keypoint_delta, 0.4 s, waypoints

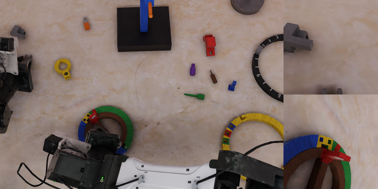R -102 775 221, -16 67 72, 29 -67 69, 24. L -316 820 439, 15 47 87, 99 -1 -16, 19. Camera 845, 0 92 39, 100 0 0

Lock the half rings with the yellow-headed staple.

R500500500501497503499503497 L524448485513543460542559450
